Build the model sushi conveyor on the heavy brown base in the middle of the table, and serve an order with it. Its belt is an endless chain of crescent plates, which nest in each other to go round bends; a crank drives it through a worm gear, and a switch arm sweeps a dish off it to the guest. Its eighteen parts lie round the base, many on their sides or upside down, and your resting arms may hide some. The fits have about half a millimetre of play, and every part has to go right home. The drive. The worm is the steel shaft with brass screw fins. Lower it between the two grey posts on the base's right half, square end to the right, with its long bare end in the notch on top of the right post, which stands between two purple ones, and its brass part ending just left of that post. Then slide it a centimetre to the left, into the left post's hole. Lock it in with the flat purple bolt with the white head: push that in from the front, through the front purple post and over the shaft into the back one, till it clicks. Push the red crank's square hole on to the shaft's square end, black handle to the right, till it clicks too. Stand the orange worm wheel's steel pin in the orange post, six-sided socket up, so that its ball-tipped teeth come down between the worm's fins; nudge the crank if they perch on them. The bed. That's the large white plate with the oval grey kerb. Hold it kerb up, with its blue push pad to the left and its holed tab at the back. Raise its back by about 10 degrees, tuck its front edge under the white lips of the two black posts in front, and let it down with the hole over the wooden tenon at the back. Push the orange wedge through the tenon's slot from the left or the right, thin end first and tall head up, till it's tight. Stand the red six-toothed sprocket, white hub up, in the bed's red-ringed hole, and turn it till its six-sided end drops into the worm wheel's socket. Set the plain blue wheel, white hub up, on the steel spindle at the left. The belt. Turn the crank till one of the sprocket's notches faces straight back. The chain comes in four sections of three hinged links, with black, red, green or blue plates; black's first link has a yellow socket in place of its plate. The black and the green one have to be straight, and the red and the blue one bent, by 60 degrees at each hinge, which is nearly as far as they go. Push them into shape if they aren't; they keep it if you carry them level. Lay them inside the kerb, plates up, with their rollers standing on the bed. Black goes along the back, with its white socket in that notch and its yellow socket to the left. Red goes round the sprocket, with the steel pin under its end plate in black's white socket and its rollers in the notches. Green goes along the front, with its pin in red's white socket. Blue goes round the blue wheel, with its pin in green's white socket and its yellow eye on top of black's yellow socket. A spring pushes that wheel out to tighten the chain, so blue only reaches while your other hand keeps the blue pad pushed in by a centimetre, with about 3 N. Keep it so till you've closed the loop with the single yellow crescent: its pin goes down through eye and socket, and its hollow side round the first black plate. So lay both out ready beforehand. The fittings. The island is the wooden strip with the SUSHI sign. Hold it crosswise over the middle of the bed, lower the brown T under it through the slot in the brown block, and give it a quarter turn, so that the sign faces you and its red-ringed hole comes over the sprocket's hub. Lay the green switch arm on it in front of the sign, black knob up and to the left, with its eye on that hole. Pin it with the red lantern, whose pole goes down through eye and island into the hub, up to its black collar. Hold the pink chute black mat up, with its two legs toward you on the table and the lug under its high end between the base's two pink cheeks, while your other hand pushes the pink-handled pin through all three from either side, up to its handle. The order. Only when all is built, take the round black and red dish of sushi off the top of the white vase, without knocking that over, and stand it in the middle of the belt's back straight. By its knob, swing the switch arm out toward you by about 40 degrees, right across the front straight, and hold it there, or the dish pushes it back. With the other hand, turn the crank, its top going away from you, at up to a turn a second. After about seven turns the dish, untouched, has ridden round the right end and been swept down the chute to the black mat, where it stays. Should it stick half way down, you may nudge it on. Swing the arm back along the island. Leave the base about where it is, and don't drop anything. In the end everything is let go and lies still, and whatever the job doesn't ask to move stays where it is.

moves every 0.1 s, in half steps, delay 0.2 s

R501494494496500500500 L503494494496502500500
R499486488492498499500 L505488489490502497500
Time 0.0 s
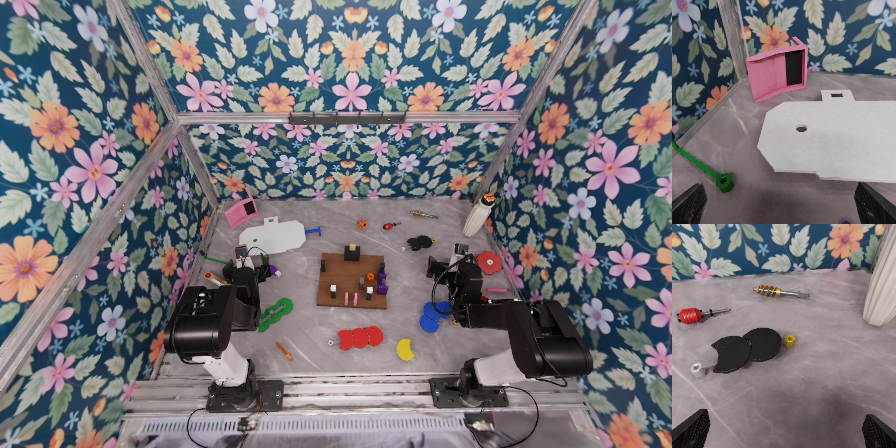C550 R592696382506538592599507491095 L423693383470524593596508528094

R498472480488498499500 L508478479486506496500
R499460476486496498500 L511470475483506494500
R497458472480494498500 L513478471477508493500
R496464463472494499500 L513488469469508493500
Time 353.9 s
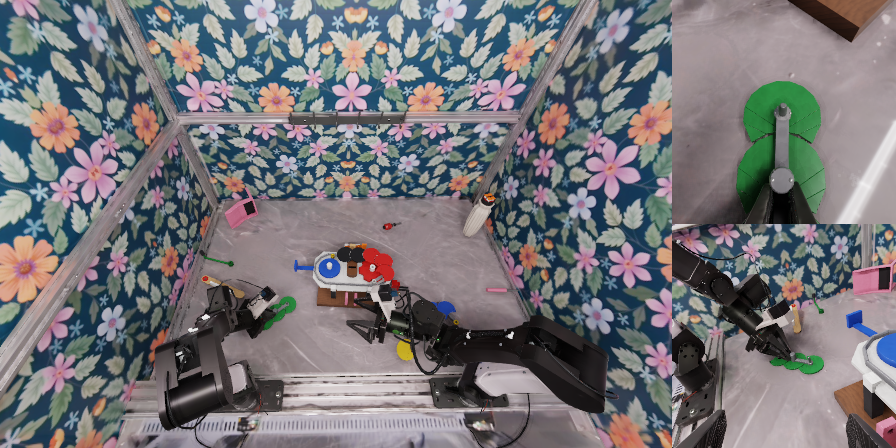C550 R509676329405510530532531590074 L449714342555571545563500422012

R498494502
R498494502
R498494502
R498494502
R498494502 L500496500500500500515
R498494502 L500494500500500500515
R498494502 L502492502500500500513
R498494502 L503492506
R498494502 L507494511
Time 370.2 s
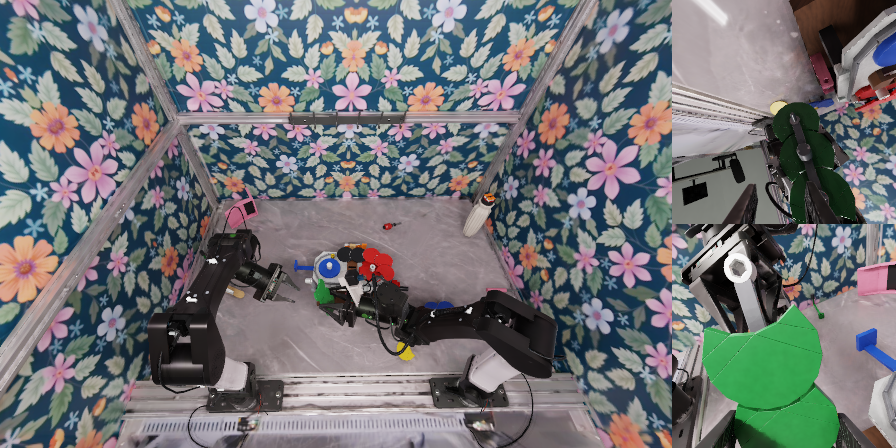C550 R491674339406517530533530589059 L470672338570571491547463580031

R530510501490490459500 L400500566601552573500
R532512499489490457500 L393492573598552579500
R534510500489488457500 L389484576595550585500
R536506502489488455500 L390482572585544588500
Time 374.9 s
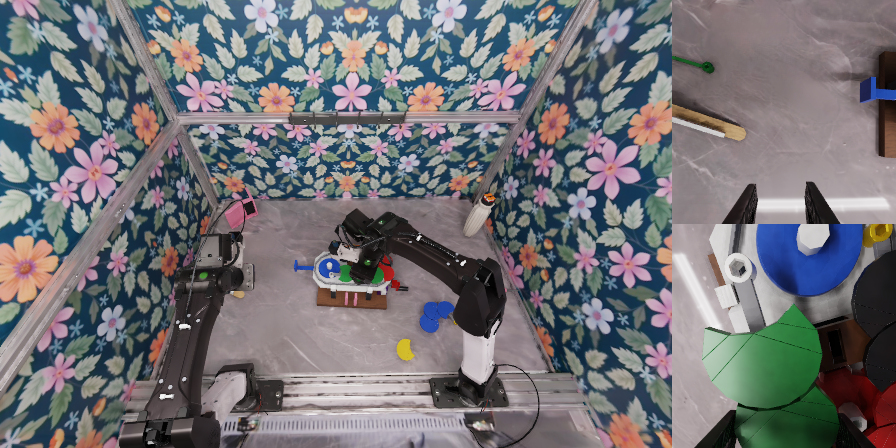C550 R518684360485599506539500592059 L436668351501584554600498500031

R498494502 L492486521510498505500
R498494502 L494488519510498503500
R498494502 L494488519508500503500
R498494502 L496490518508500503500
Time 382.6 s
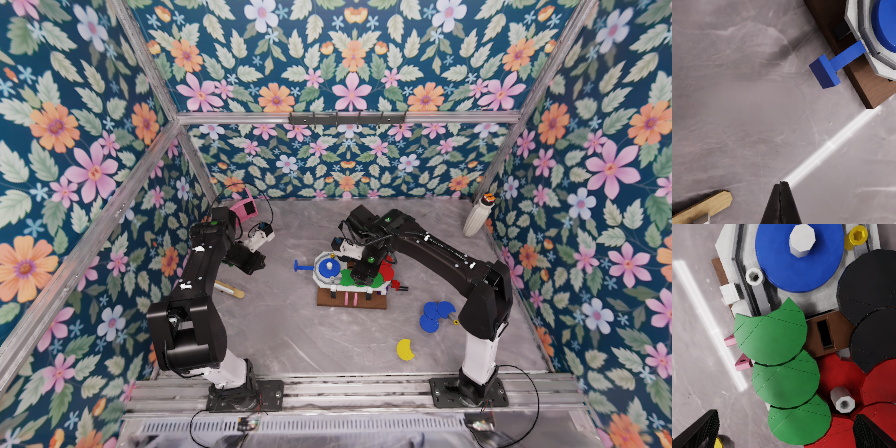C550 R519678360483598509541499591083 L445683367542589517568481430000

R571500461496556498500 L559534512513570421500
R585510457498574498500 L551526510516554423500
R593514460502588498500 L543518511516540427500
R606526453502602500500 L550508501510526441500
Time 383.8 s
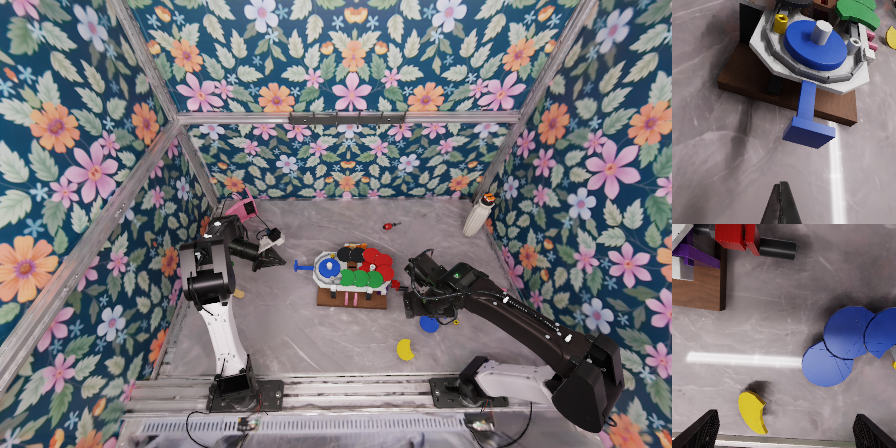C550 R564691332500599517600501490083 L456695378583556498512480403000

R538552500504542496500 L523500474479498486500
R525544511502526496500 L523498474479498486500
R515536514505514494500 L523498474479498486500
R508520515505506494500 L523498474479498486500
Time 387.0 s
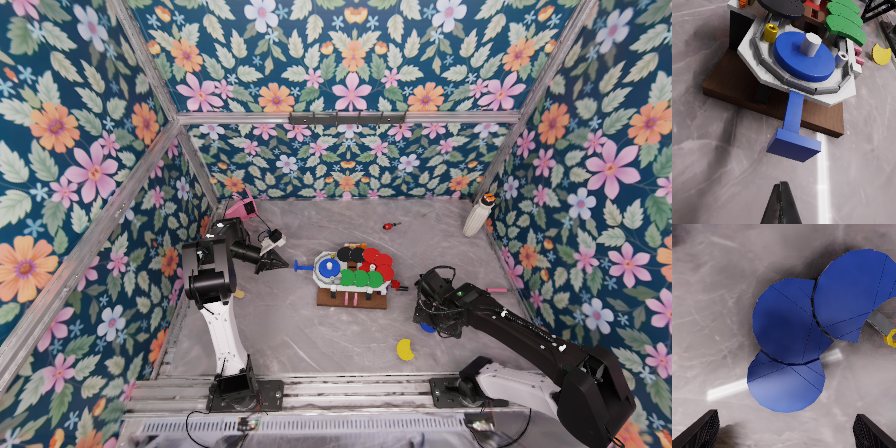C550 R572706330507598517593500462083 L459695375586550495511472405000

R498528520508498503500
R496516516506498503500
R496508514
R497502510
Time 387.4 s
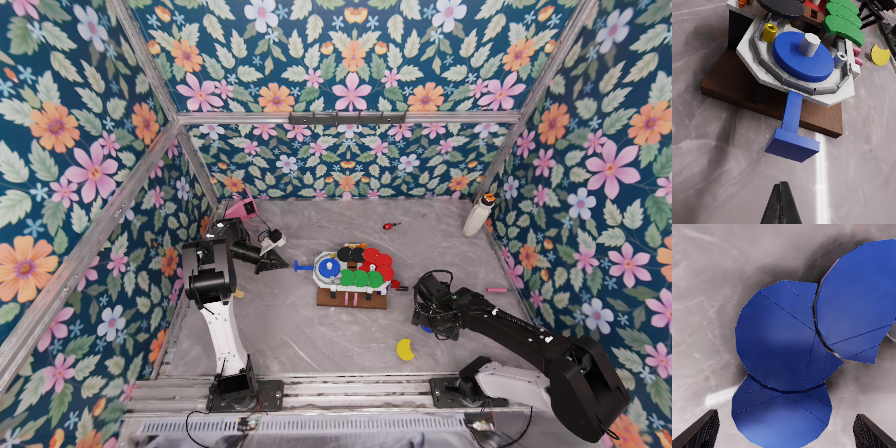C550 R572711332507598519592501461083 L459695375586550495511471405000

R500502504
hold
hold
hold
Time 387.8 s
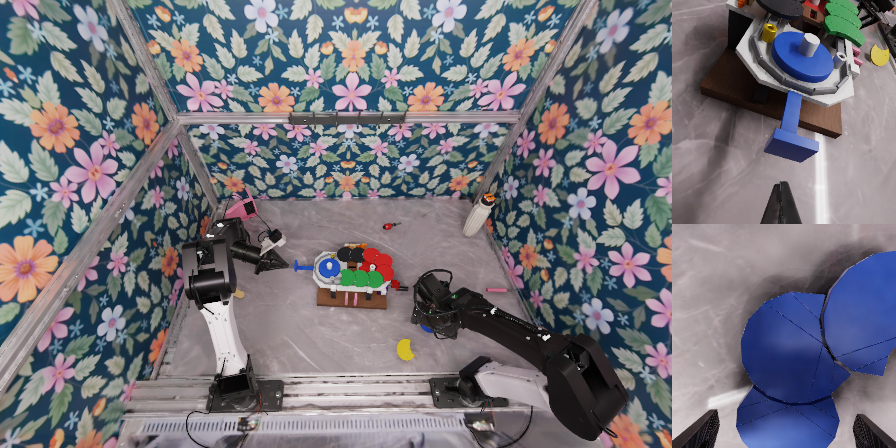C550 R572712333506598520592502461083 L459695375586550495511471405000

hold
R500502500498498498494
R500502500500498498494
R500500500500498498488
R500498500500500500488
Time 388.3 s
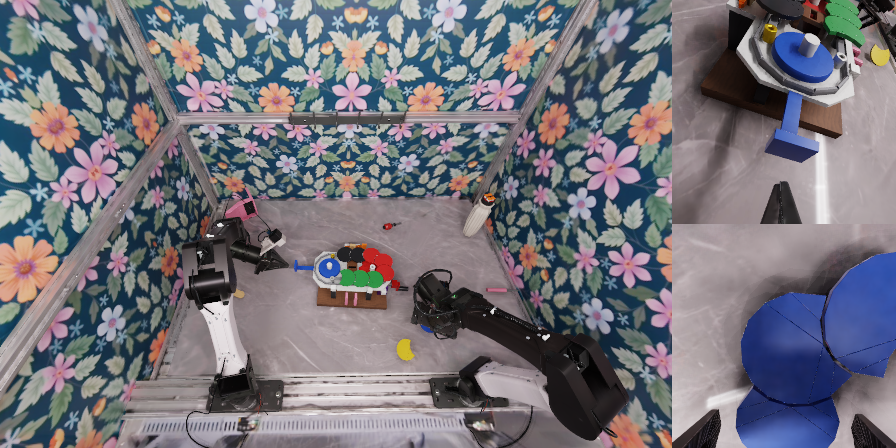C550 R572712333506598519592502462078 L459695375586550495511471405000

R502498500500500500488
R502498500500500500488
R500498500500500500488
R500498500500500500488
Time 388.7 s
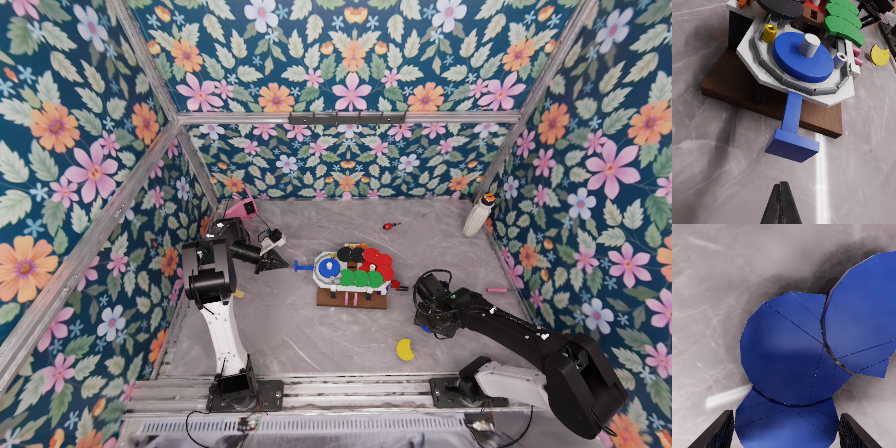C550 R572712333506598519593502462060 L459695375586550495511471405000

R500498500500500500494
R500498500500500500494
R500498500500500500494
R500498500500500500504
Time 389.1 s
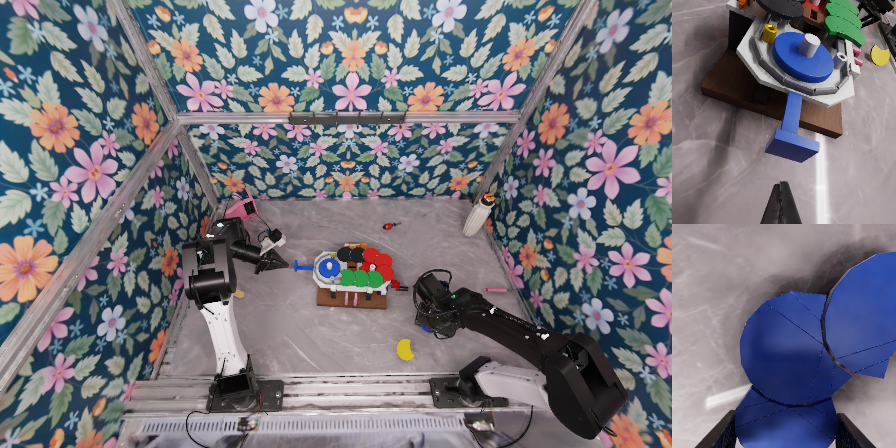C550 R572712333506598519593502462059 L459695375586550495511471405000

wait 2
R500486500 L512500497
R500474500 L523500496
R498460502 L527500495
R495448506 L526500497
R495448508 L520494500506498501500
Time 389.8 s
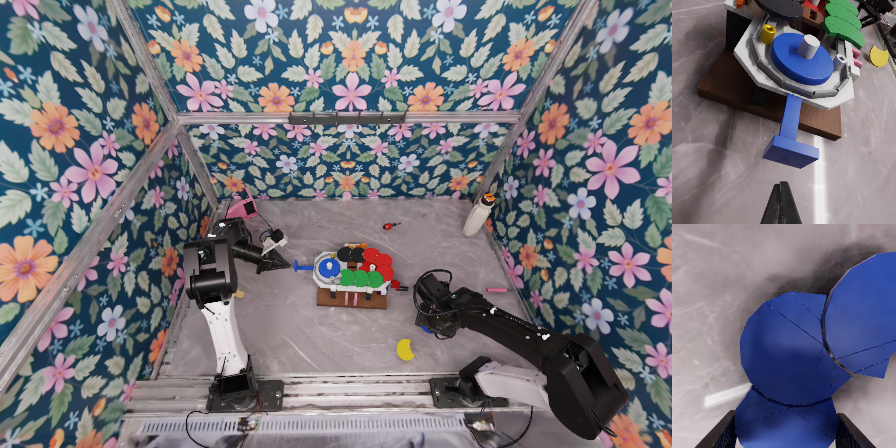C550 R573711332507598518593500462059 L462696374586550493510469406000

R498454504 L516488504508496499500
R501454494 L514484504510496499500
R499450488500496500500 L516480504510498499500
R496432481502492500500 L520480504510500497500
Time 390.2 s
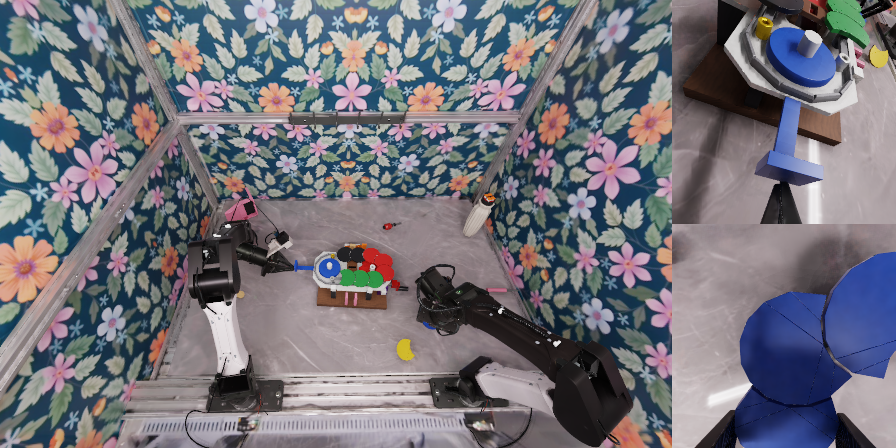C550 R572704333507598519593501462059 L464698373586551492511467406000

R490420477502488500500 L524480503510500497500
R470404481500472500500 L520478502510500497500
R455394487498460498500 L516478502512500497500
R427394502496442496500 L512478501510500497500
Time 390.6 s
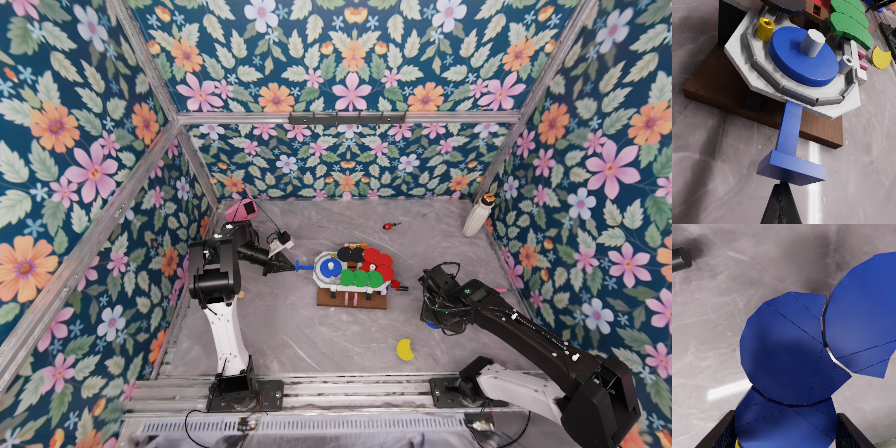C550 R571694330505598521595502468059 L465698374585551493512467406000

R410402514494430495500 L512478501513500495500
R394420527493422493500 L512478501513500495500
R385432536494418495500 L512478501511500495500
R375446541494414495500 L512476501511500495500
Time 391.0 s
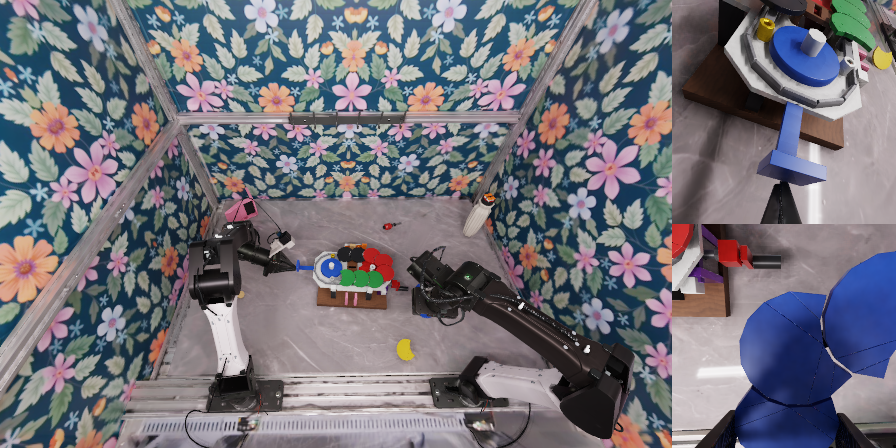C550 R556677334499598521600501499059 L466698374585552493512467406000

R368454546496412498500 L512476501511500495500
R364466550496412500500 L512476501511500495500
R362476549496414500500 L512476501511500495500
R364490550496416500500 L512476501511500495500
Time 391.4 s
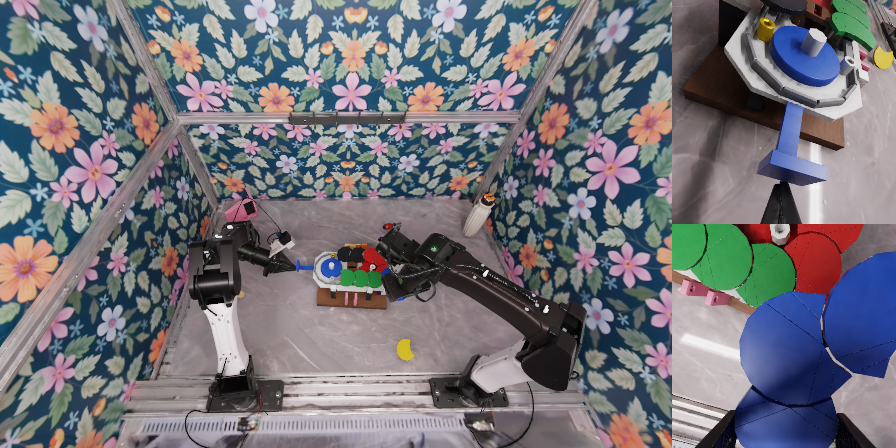C550 R536670343494598518592498540059 L466698374585552493512467406000

R364502548496420500500 L512478501511500495500
R375516543496428502500 L512478501509500495500
R381526539496434502500 L510482501506500497500
R400536529496448502500 L508486501
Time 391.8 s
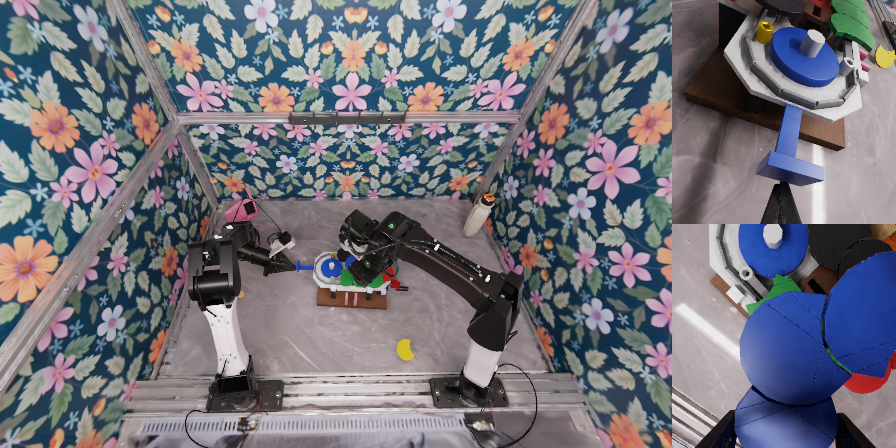C550 R514670354489598515570497571059 L466697374585552494512470405000

R413544525496458502500 L508486501
R436546513494470501500 L508486501
R447544510496478502500 L508486501
R459534506496486504500 L506486501505500494500
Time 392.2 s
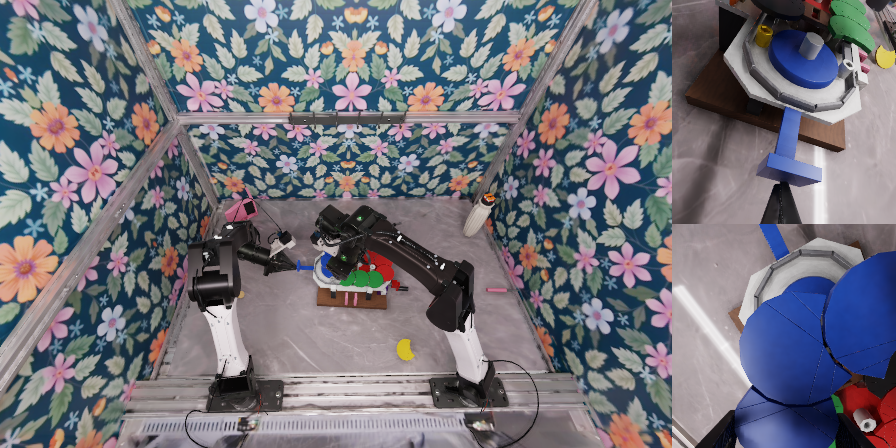C550 R501677361488599511554497584059 L466697374585552494512470405000

R461526504497490506500 L506486501505500494500
R466512500497492508500 L506488501
R470504499499494508500 L506488501
R472500497499496508500 L506488501
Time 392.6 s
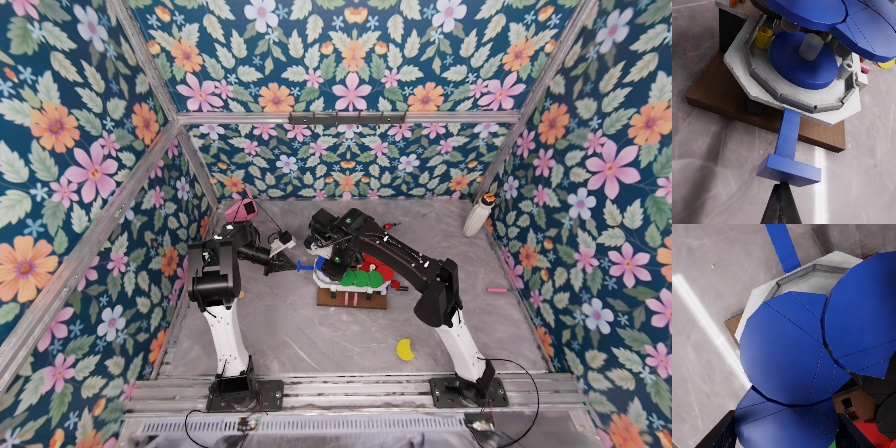C550 R499683362490599509550497587059 L466697374585552495512470405000

R477500493499496508500 L506488501
R477500493499496508500 L506488501
R477500493499496508500 L506488501
R479502492497496508500 L506490501
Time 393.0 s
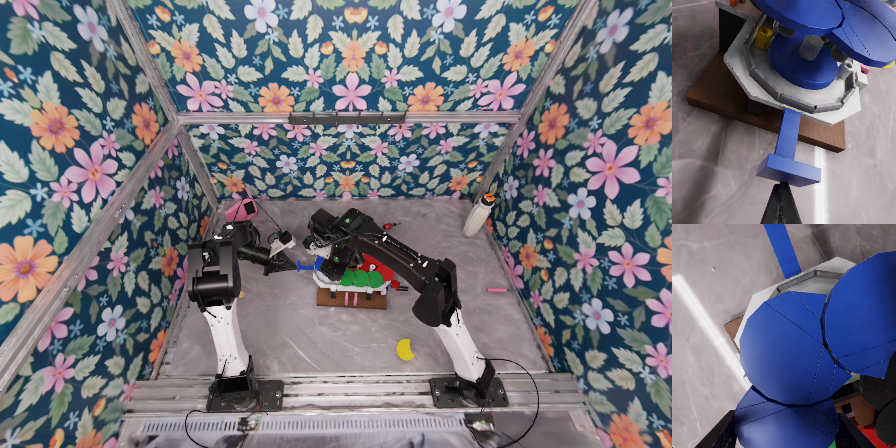C550 R498682363489599510549497587059 L466697374585552495512470405000

R479502492497496506500 L504492500
R483502492497496506500 L504496498
R485502492 L504496498
R487502495 L504496498
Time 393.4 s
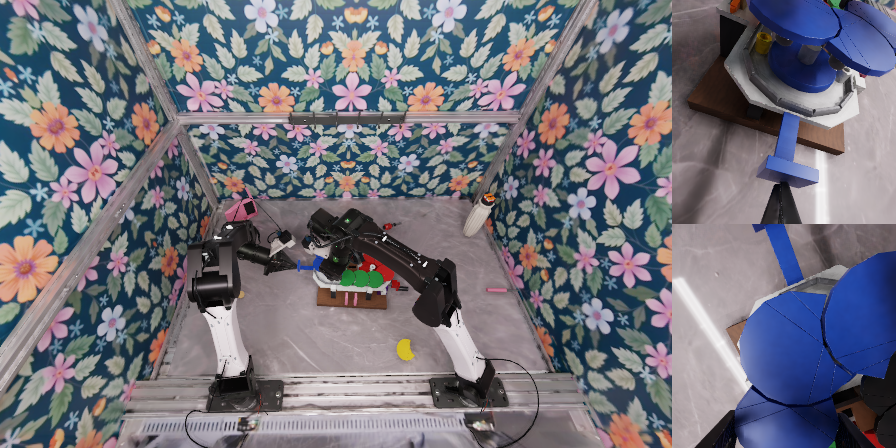C550 R498682363487599510548498587059 L466696374586551495512471405000

R487502495 L504496498
R487502495 L504496498
R487502495 L504496498
R489502495 L504496498
R487502495 L504498498
R487502495 L502496498
R489502495 L502498498
R487502495 L502498498
R487502495 L502496498
R489512493498492504500 L502498500
R491520493498486504500 L504496498
R493524493496484504500 L502496500
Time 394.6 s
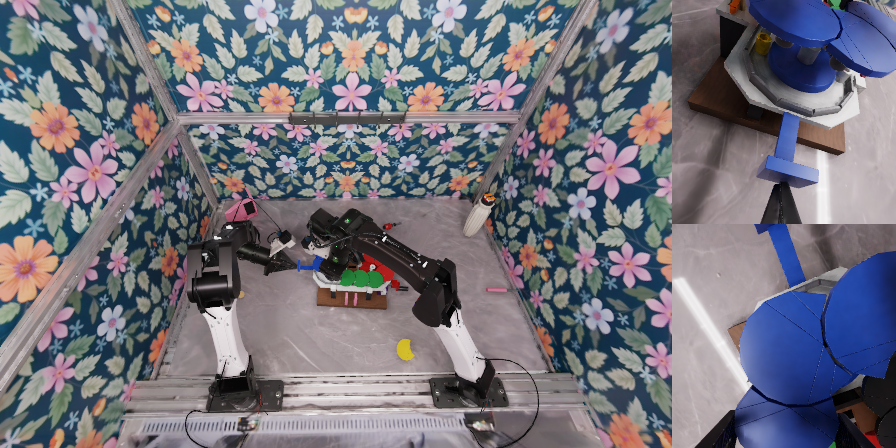C550 R497682363487599510548498588059 L466696374586551496512472405000

R494512495497484506500 L502498500
R490496501501488508500 L502498498
R492490501501492508500 L502498498
R492490501501496508500 L504498498
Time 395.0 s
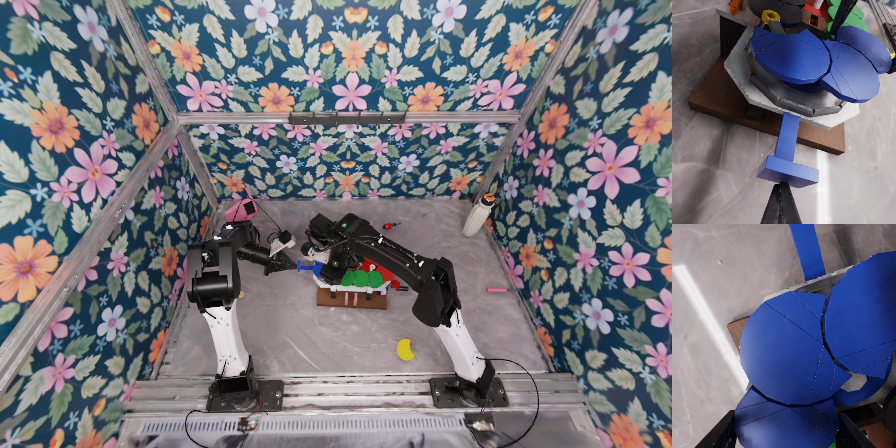C550 R498688361488599506541499591059 L466696374586551496512472405000

R494490499501498508500 L502498498
R494490499499500508500 L502498498
R494490499499500506500 L504496498
R494490499499500506500 L502498498
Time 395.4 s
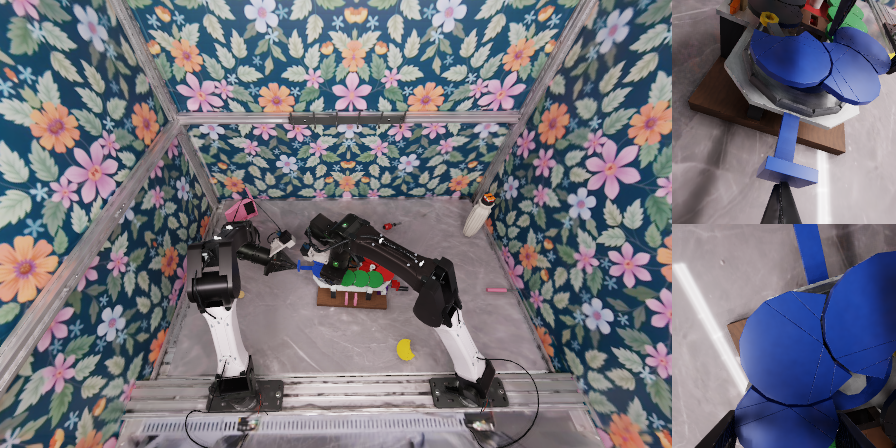C550 R497688362488599507540499592059 L466696374586551496512472405000

R494490499499500506500 L502498498
R494490499499500506500 L502498498
R494490499499500506500 L502498498
R494490499499500506500 L502496498
R494490499499500506500 L502498498
R494490499 L502498498
R496490500 L502498498
R498490500
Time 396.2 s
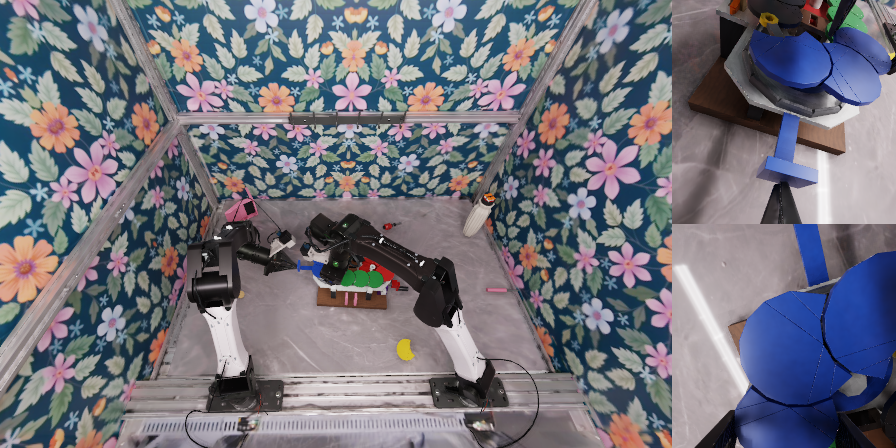C550 R497688361486599506540500592059 L466696374586551496512472405000

R500490500 L502498498
R500490500 L502498500
R500490502
R502490502
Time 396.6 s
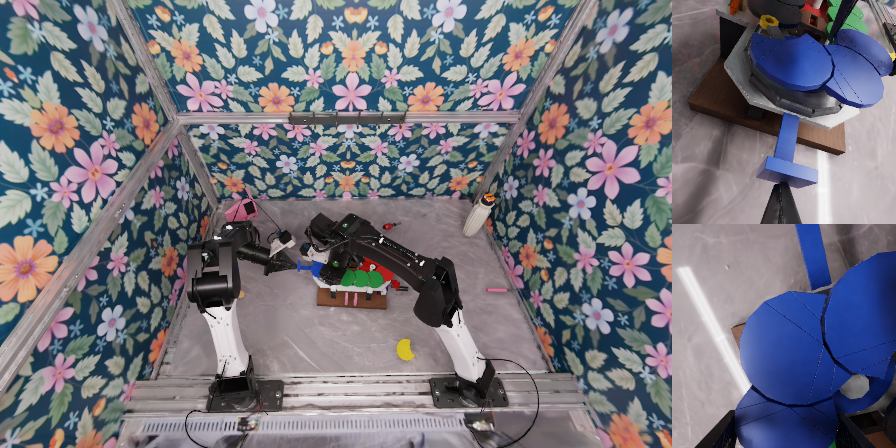C550 R497687362486599506540500592059 L466696374586551496512472405000

R502490502
R502490502
R500490500
R500490500
R500496500
R500502498
R500506500
R500508500
R496504502502506502500
R496504504502512502500
R496504504502510502500
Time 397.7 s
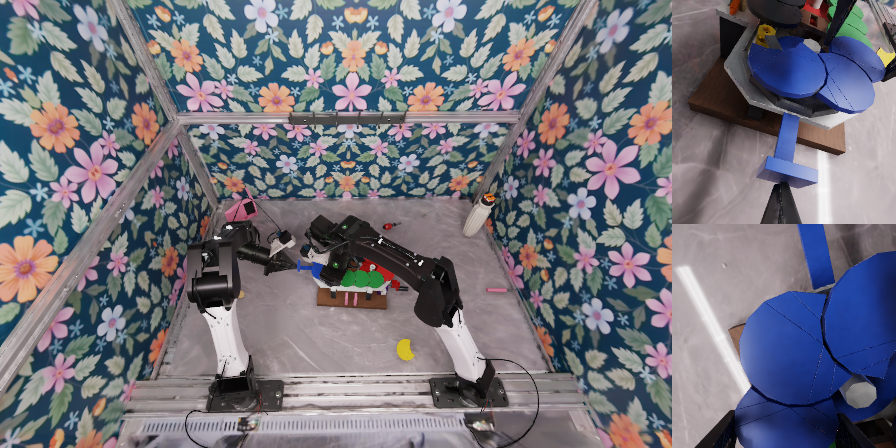C550 R496690361486599506540501592059 L466696374586551496512472405000

R496508502502508502500
R498506502502506500500
R500504500
hold
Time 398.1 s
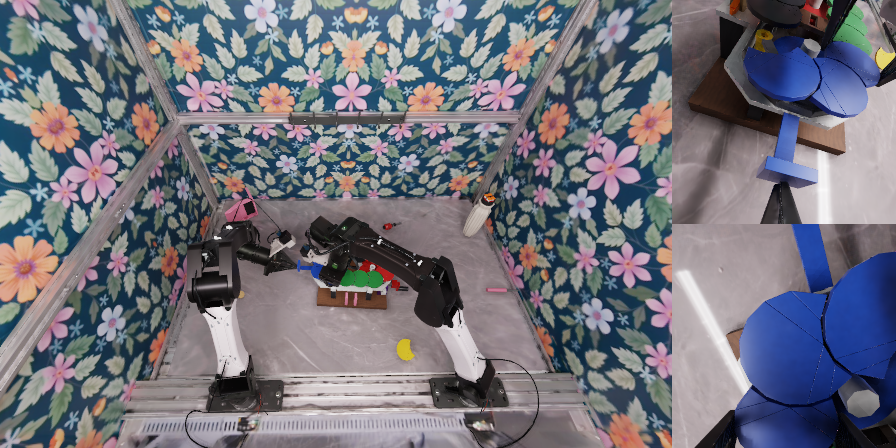C550 R496691362485599506542501591059 L466696374586551496512472405000

hold
R500504500
R500504500
hold
R500504500
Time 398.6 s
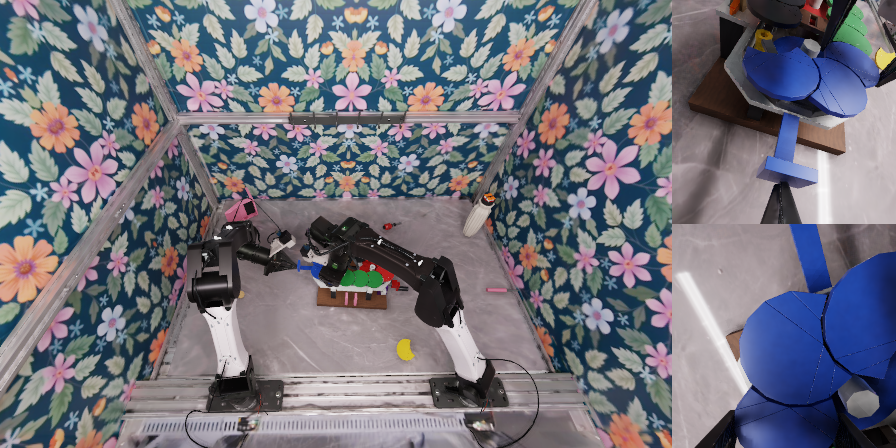C550 R496691362485599506543501590059 L466696374586551496512472405000

hold
hold
hold
R500504498
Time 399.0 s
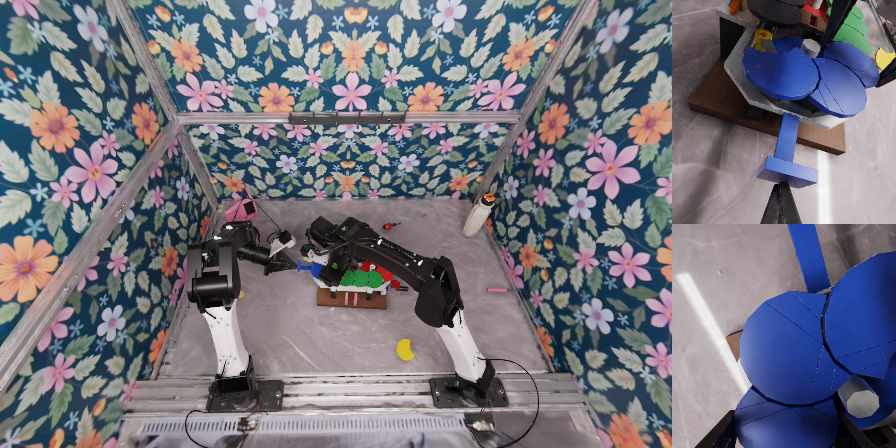C550 R496691362485599506543501590059 L466696374586551496512472405000

R500504498
R500502498
R502500496
R502500496500500500514
R502500496500500500511
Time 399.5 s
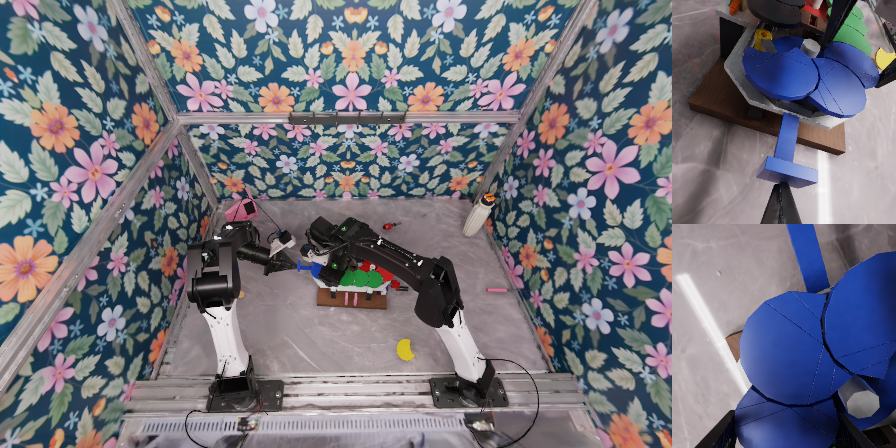C550 R496691362485599507544501590059 L466696374586551496512472405000

R502498496500500500507
R500492500
R500492500
R500492498
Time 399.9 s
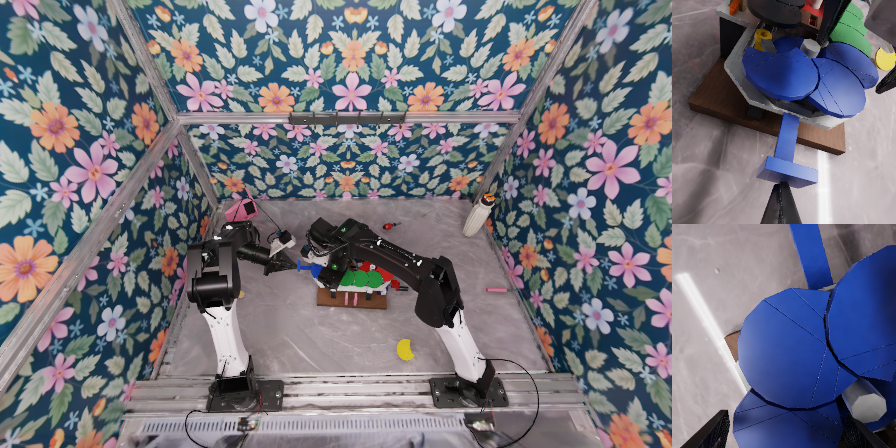C550 R496692362485599506544501590070 L466696374586551496512472405000

R500492498
R500492498
R500492498
R500492498
R500492498
R500494498
R500496498
R502496498
R500496498
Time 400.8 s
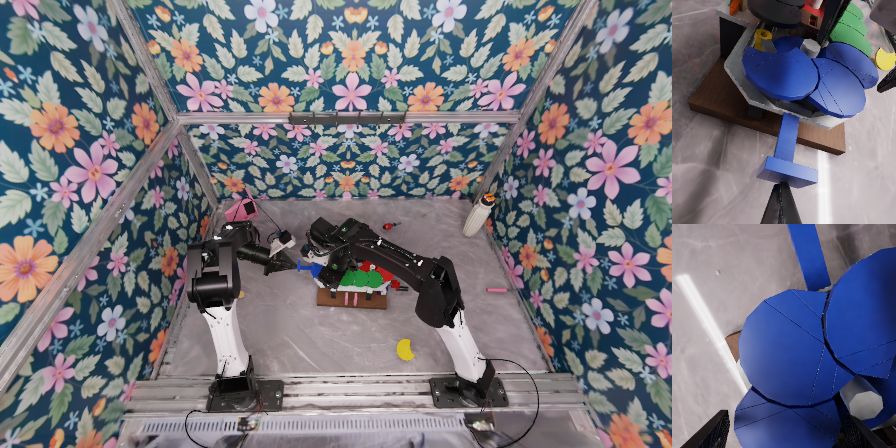C550 R496691362485599507544501590070 L466696374586551496512472405000

R500496498
R500496498
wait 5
R502484498
R506472499
R506458499
R506448499
R508442497
R513442493
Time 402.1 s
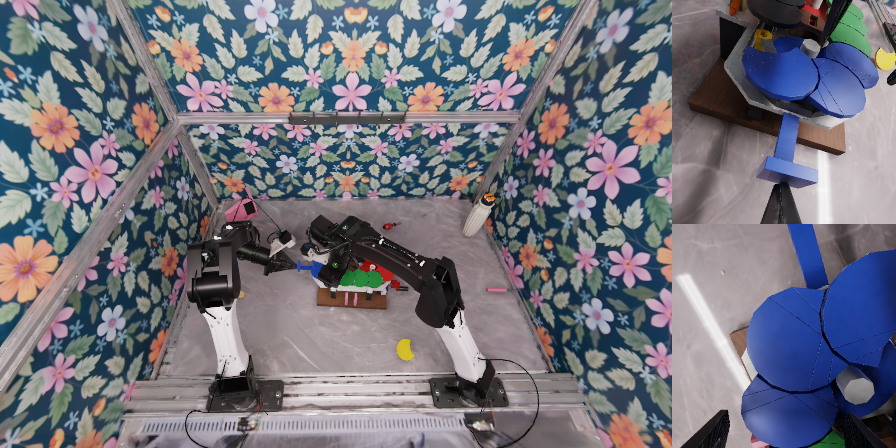C550 R496686362484598507544500590070 L466696374586551496512472405000

R513456493
R515476492495500493500
R524498482491496491500
R531512475489492489500
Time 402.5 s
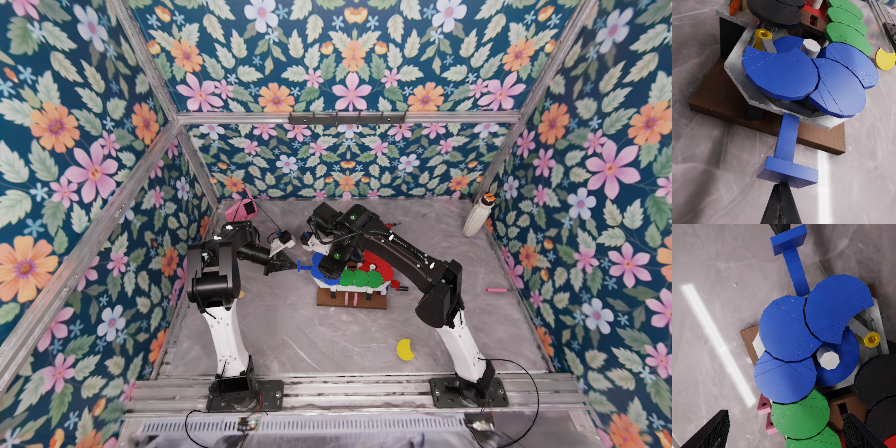C550 R496673362480597511544499590070 L466696374586551496512472405000

R546510463491486489500
R560492452493482493500
R573476440496474502500
R580472434497468508500
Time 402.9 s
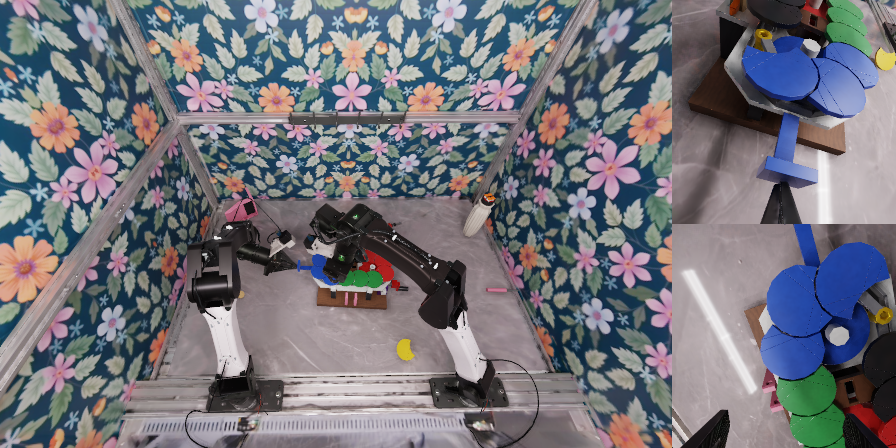C550 R504675356487599505540501591070 L466696374586551496512472405000

R588492427497464508510
R589508425495462508510
R587534425493460505506
R585548425493458505500
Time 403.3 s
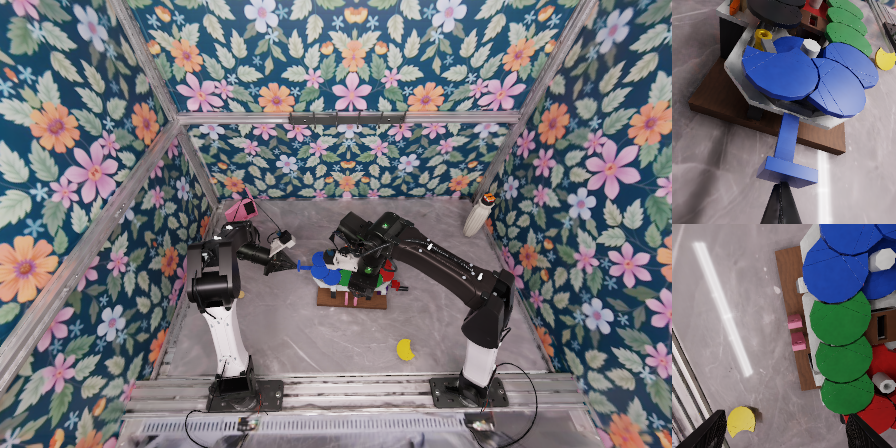C550 R520671342485599502526502596079 L466696374586551496512472405000

R585566423493456505500
R585574423493456505500
R578582428493458507500
R570584433493460507500
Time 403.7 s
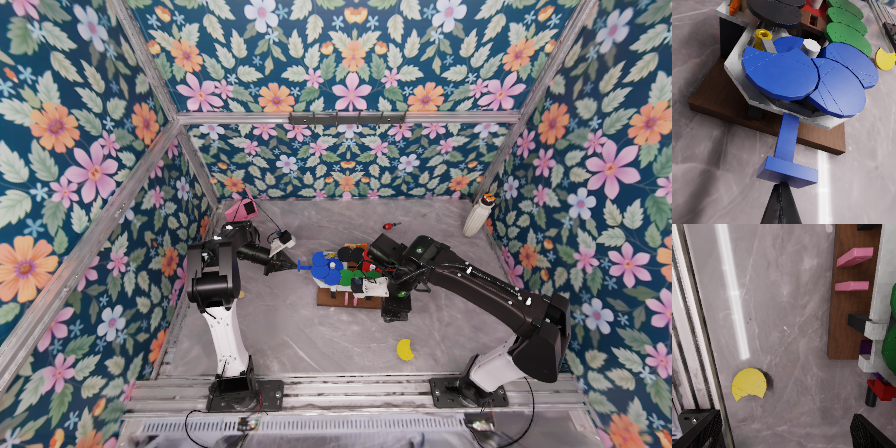C550 R538679327486599496508505600079 L466696374586551496512472405000

R556584446493466507500
R545580453495470508500
R528572467495476506500
R515566475495480506500
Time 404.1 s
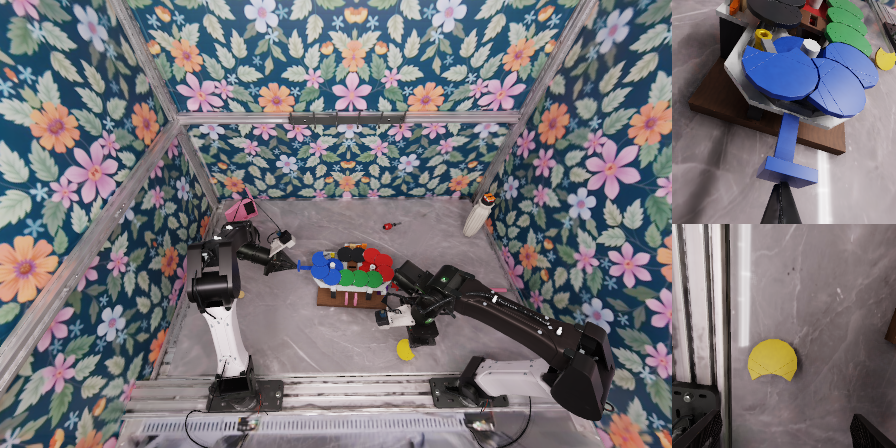C550 R551692316486599492492507599079 L466696374586551496512472405000

R499554488495488506500
R491546493495492506500
R488528499496496504500
R490518499496498504500
